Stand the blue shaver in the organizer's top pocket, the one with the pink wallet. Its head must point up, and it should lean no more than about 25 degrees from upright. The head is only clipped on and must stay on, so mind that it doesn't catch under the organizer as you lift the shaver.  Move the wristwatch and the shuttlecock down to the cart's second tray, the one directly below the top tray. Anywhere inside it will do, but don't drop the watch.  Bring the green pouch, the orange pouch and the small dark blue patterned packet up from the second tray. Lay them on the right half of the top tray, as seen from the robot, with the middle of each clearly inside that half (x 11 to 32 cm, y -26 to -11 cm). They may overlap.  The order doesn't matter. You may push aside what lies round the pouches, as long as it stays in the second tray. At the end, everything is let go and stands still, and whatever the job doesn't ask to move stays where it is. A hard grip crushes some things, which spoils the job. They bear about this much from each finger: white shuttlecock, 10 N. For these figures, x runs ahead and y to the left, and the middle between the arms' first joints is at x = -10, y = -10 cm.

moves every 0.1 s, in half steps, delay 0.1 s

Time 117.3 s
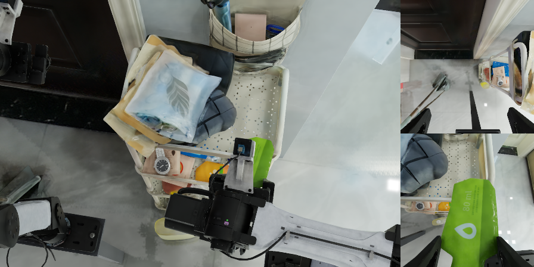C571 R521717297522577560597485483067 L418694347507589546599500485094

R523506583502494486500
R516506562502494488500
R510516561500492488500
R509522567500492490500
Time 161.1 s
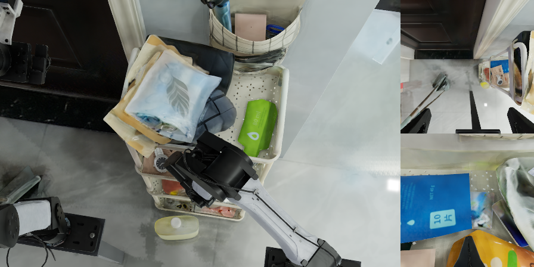C571 R505819342512568572599499484000 L418694347507589546599500485094

R527460463485500504500
R528482461485500506500
R532506459483500505500
R531516463485500504500
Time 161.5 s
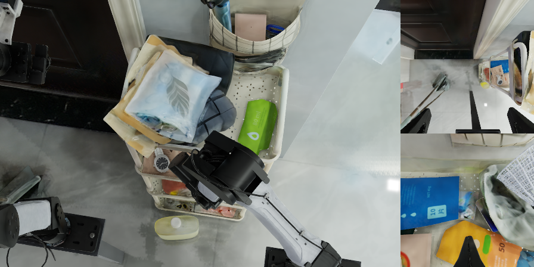C571 R509812338513571570599498484000 L418694347507589546599500485094

R520508473487500506500
R509502482491500509500
R504498487493500509500
R504498489495500509500
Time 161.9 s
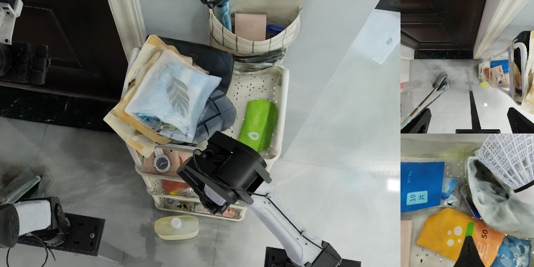C571 R514814333514574565599496483000 L418694347507589546599500485094

R506500487493502509500
R506500487493502509500
R502500490495502509500
R499500494495500509500
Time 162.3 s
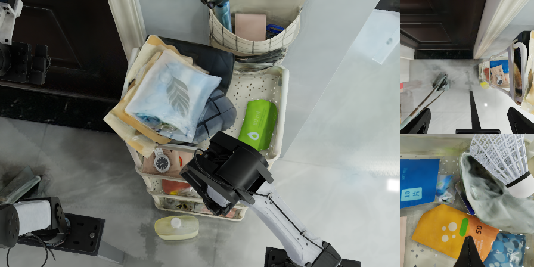C571 R516814331514575564598496483000 L418694347507589546599500485094

R495500497497500509500
R495500497497500507500
R493500497497500507500
R495500497497500507500
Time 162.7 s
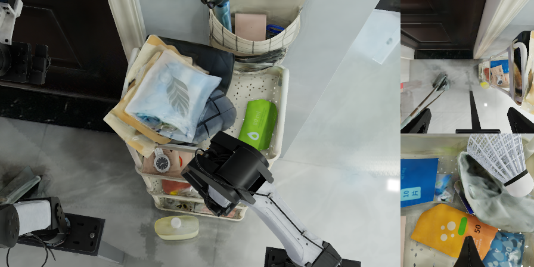C571 R516814331514576564598497482000 L418694347507589546599500485094

R495500497497500507500
hold
hold
hold
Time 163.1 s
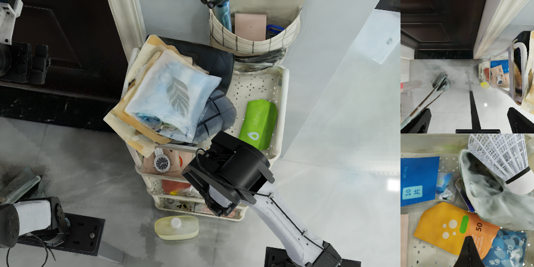C571 R516814331512577563598499482000 L418694347507589546599500485094

hold
hold
hold
R483504507496498499500
R463508512492498499500
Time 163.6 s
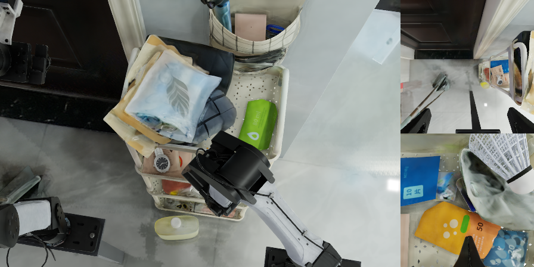C571 R515814331511577563598500482000 L418694347507589546599500485094

R442514517488498502500
R435518512486496500500
R459522496483496497500
R471530484481496493500
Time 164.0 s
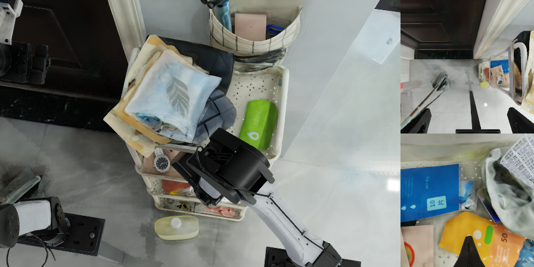C571 R506813337508578562598505482000 L418694347507589546599500485094

R482534478480496491500
R483534482482496491500
R493534479487496492500
R506536473488496490500
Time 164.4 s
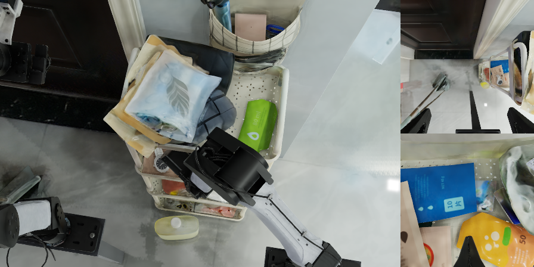C571 R500813338506581559598505483000 L418694347507589546599500485094

R513544470488498490500
R514550472490498489500
R510548474490496489500
R508546476493496491500
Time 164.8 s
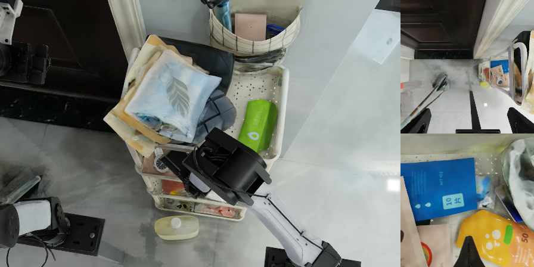C571 R501815337507582557598504482000 L418694347507589546599500485094

R505542479493496493500
R505536481493496493500
R503536479493496493500
R505538479493496493500
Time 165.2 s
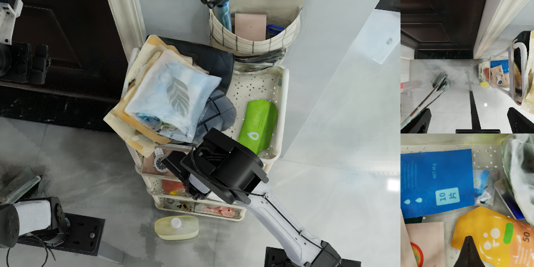C571 R502818336508583555598502483000 L418694347507589546599500485094

R505536479493496493500
R505534479493496493500
R505528481495496495500
R503526483495496495500
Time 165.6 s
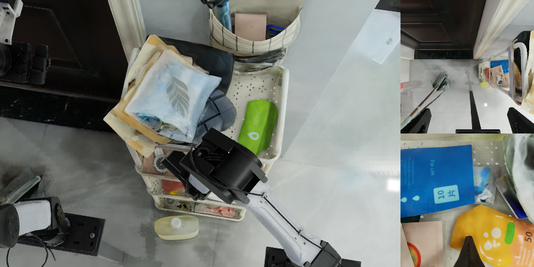C571 R502819336508583555598502483000 L418694347507589546599500485094

R503526483495496495500
R505528483495496495500
R504524485495498495500
R502516490497498496500
R504516487495498497500
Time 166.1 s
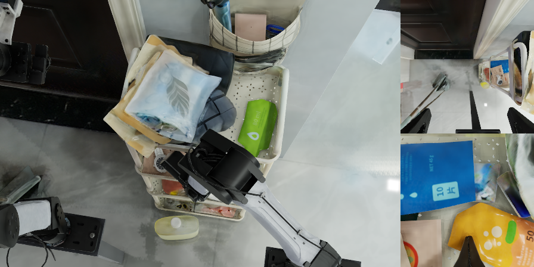C571 R501820335509583555599501483000 L418694347507589546599500485094

R508516487493498497500
R508514487493498497500
R510514486493498497500
R510514486493500497500
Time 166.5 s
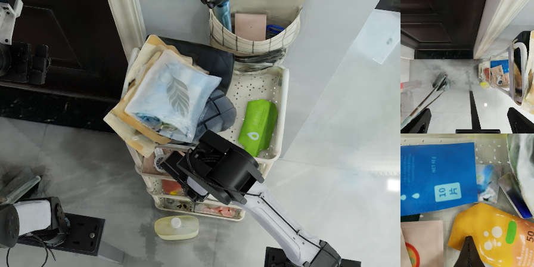C571 R501820335509582556599501484000 L418694347507589546599500485094

R510514486493500497500
R510514486493498497500
R510514486493498497500
R510514486493498497500
R509512495499500496500
R509510503505500495500
R510508513511500494500
R509506521517500493500
R512506524519500493500
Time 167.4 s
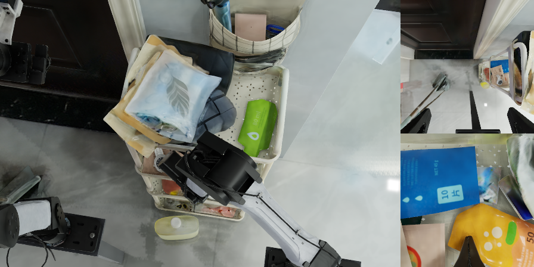C571 R501820337509579560599501483000 L418694347507589546599500485094

R514508526519498493500
R516508528517498491500
R518510527517498491500
R518510527515500490500
